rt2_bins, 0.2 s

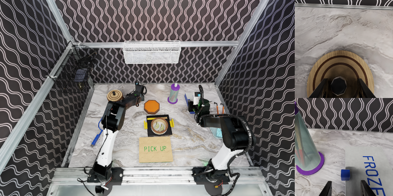R 465 -269 97, 92 9 -38, 10 -100 -1, 39. L 572 139 30, 70 6 -72, 8 -100 -1, 42. Camera -124 53 879, 62 1 -78, 0 -100 -1

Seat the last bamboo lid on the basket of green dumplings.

0 128 128 128 128 128 128 145 128 128 128 128 127 128 225
